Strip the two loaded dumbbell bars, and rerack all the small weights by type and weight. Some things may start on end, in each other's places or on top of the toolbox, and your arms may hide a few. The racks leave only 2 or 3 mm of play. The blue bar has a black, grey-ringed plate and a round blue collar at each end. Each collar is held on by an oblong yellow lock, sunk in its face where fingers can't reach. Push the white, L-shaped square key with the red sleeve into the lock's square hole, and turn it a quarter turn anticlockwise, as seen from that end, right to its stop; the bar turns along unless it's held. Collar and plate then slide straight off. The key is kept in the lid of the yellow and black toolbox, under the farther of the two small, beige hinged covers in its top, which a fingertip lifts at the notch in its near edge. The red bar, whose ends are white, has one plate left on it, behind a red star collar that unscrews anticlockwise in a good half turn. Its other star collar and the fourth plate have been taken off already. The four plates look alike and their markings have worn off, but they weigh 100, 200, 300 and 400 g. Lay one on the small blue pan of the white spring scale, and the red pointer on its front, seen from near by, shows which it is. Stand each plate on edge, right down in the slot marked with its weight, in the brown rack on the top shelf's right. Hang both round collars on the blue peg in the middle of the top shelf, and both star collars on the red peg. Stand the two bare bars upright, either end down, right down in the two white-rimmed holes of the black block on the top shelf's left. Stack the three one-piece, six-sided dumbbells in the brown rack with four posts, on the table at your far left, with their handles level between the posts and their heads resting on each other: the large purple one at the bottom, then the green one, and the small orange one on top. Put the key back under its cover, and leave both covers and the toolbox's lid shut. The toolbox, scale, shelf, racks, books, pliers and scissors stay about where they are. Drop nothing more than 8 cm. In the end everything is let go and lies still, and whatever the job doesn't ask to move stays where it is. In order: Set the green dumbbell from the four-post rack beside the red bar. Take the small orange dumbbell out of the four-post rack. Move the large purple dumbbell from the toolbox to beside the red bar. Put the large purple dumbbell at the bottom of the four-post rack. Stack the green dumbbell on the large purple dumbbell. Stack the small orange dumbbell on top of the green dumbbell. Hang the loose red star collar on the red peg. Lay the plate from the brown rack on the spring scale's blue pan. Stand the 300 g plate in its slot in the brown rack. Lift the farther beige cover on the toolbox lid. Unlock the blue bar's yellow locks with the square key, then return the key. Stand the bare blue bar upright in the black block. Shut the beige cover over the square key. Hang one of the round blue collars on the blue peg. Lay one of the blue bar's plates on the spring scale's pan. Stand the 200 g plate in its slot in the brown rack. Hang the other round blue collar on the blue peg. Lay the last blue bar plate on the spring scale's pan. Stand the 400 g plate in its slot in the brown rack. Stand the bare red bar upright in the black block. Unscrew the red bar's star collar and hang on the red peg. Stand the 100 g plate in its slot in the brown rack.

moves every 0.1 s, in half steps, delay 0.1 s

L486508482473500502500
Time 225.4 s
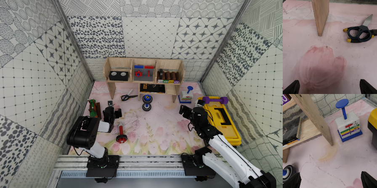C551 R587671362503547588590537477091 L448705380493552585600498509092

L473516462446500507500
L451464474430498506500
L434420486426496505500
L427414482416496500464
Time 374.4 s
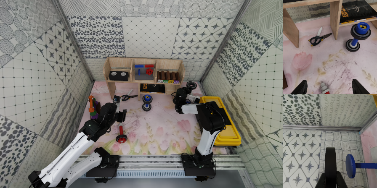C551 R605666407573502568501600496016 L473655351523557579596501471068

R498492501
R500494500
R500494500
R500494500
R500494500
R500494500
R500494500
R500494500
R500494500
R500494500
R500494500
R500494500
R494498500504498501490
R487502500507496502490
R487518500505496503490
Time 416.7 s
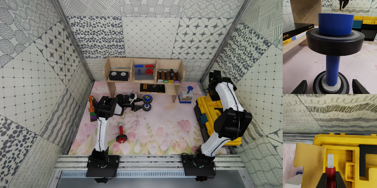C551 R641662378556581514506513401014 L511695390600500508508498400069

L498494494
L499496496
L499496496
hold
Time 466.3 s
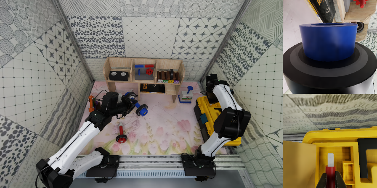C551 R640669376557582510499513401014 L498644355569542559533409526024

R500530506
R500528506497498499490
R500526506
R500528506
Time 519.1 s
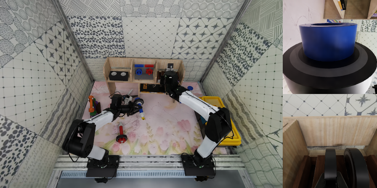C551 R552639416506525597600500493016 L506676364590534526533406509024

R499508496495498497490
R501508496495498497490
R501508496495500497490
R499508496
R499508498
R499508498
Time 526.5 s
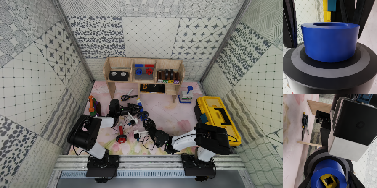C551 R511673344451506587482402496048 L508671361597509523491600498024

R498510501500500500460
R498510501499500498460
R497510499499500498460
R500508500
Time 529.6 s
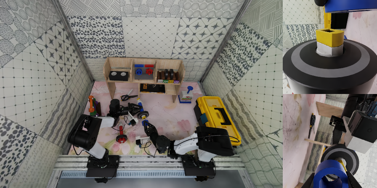C551 R514678335451512586473404498045 L509670361597509523491600498024

R515374474485500537490 L497510497
R520324502481502552490 L497510497
R519306513479504559490 L497510497
R519308521479502564490 L498510494
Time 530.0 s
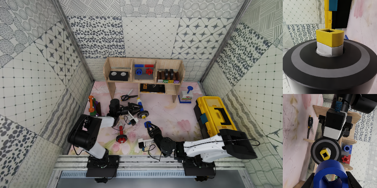C551 R517663330449512585484401504045 L509670362597508523492600499024

R517316526479502566490 L498510494
R497348549482508567490 L498510494
R481374571485512570490 L498510494
R468414607487520569490 L499508496
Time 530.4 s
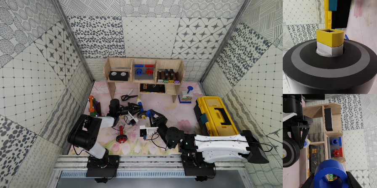C551 R518638339453506588514402514045 L508670362597509523491600500024

R459438627491522570490 L501506496
R457444638494522573490
R455436641499520576490
R455426641503516579490
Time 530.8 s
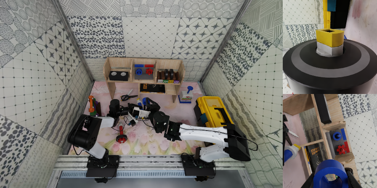C551 R513643360467509594529406519045 L508671361597509523491600498024

R455426641506514578490
R453432641508512575490
R451440640510508570490
R460440631513506559490
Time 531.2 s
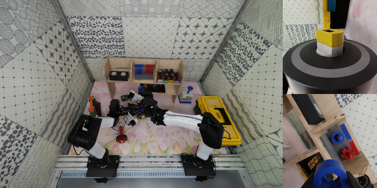C551 R506645386478507597552416517045 L508671361597510523491600498024

R474436620516506549490
R486430587517502539490
R490426560517498532490
R494430527517496526490
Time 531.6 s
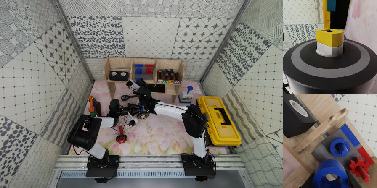C551 R503646406484504599564424513045 L508671361597509523491600498024

R490432508516494522490
R489438497515494520490
R491438497515496520490
R492436496515496520490
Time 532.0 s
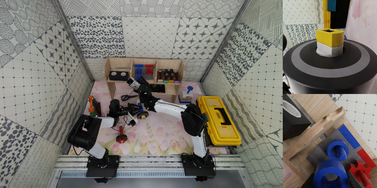C551 R503646409483503599565425513045 L508671361597509523491600498024

R492438496515496520490
R492442496514498518490
R497450497511498515490
R497466497508498512490
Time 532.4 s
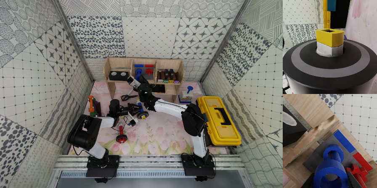C551 R502641409482499598568428512045 L508671361597509524491600498024

R498482494504498507490
R499490496
R499496496
hold
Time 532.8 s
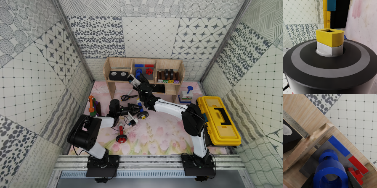C551 R502638409482495598571431510045 L508671361597509524491600498024

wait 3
R503500503
R502500508
R502502514
R504502520
R505504522
R504512526
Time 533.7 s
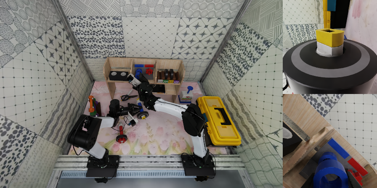C551 R501637409481494598572432510045 L508671361597509524491600498024

R503522528496502495490
R504528530496504495490
R503532528496502493490
R502532525496502493490
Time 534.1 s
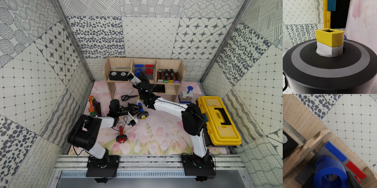C551 R501635411481493598573432509045 L508671361597509524491600498024

R502526520496502493490
R501524516496502495490
R502522514496502495490
R502524514496502493490
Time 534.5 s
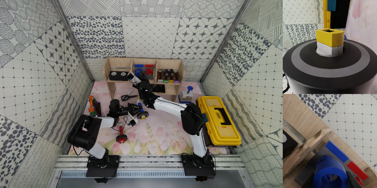C551 R501636412481493598573432509045 L508671361597509524491600498024

R502524514496502493490
R502522514496502495490
R503520510496502495490
R503518510496502495490
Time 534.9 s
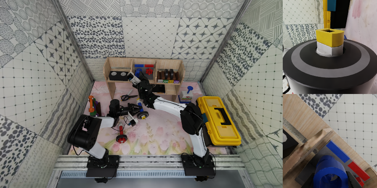C551 R501637413481493598573432510045 L508671361597509524491600498024

R504516507496502495490
R504514507
R506510504
R499496498
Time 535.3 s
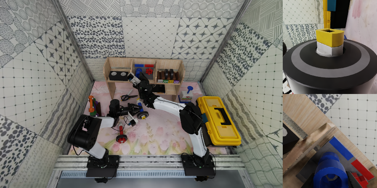C551 R502640415482496598571430510045 L508671361597509524491600498024

R495492491
R492490490
R493492492
R493492492
R495492491
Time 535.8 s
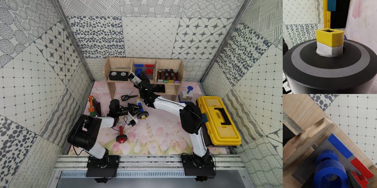C551 R503640415483496598571430510045 L508671361597509524491600498024

R496492493
R496494495
R499494498
R502494499
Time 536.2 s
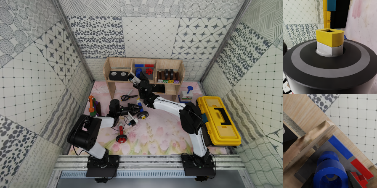C551 R502640414482496598571430510045 L508671361597509524491600498024

R502496499
R502496499
R502496499
R502496499
R501496504
R502498506
R501498515
R500498521
R501498523
R502504527
R503504528
R503506528
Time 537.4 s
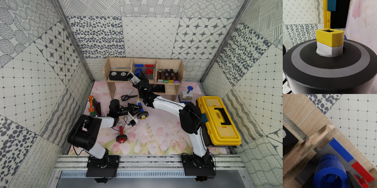C551 R501639415481496598571430511045 L508671361597509524491600498024

R505506530
R506506525
R507506521
R506506519
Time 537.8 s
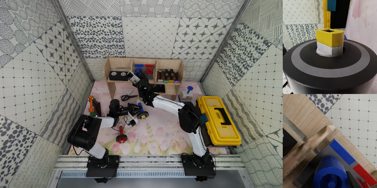C551 R500639417481496598571430511045 L508671361597509524491600498024

R506504517
R506504517
R506506517
R506504513
R505504509
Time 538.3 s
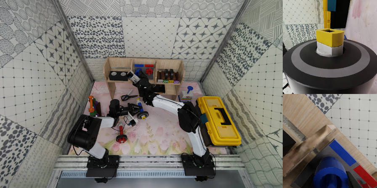C551 R501639419481496598571430510045 L508671361597509524491600498024

hold
hold
hold
hold
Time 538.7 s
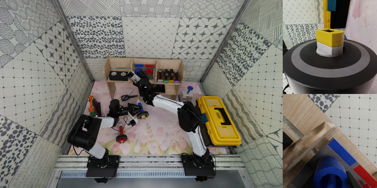C551 R501640420482496598571430510045 L508671361597509524491600498024

R502496499501500504515
R504494499503502503515
R504486473503500503514
R504482446503498501500
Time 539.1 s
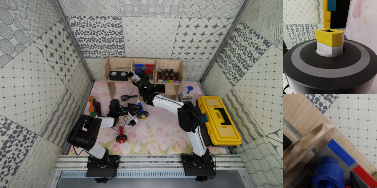C551 R501639419482494598572431509058 L508671361597509524491600498024

R504512417493484485500
R499522387484468471500
R514530369471444455500
R528546367455424439500
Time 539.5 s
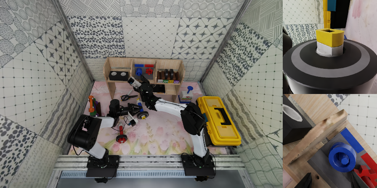C551 R502646409473504596564426521059 L508671361597509524491600498024

R546556363444414438479
R553570359435412441479
R554572354430414451488
R546566344426414459500
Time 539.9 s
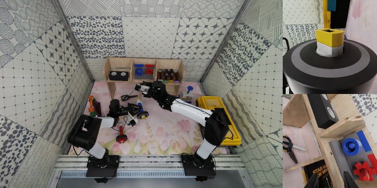C551 R510646393445532577532423555039 L508671361597509524491600498024

R542560343422416473500
R540542344420420488500
R540538346417426504500
R540534352412432514500
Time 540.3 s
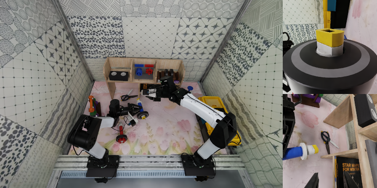C551 R516652377428559538500446584038 L508671361597509524491600498024

R540536357412440527500
R538538364409448536500
R538552378417464535500
R537564393424476531500
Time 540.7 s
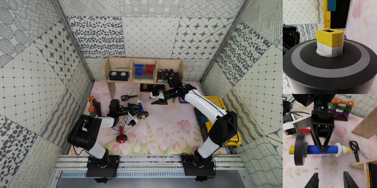C551 R524657363415553495483483597038 L508671361597509524491600498024

R503548413446482522500
R470524432468486517500
R465502450483488512500
R477500461486492509500
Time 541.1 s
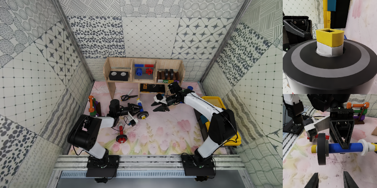C551 R524664356412545482479497598038 L508671361597509524491600498024

R496500470487496504500
R503504472486496502500
R505506469485496501500
R506506467485496501500
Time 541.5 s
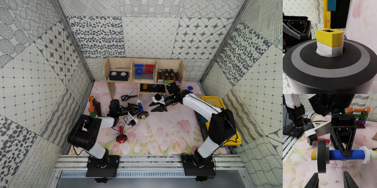C551 R522663355411542482478497598038 L508671361597509524491600498024

R505504471485496501500
R503498478491496499500
R501492485
R501492491
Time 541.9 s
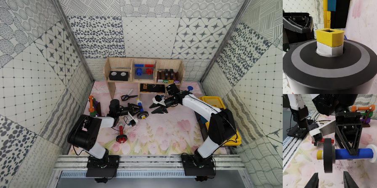C551 R523665352412541477477504597038 L508671361597509524491600498024

R499492496
R500492500
R499492503
R499494503
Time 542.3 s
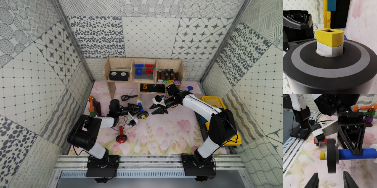C551 R523664351412541477476504597038 L508671361597509524491600498024

R499496504
R499496504
R499496504
hold
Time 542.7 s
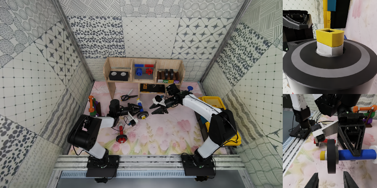C551 R523664351412541477476503597038 L508671361597509524491600498024

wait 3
R492504502503502501500
R486504502
R476514497504500501500
R470524493
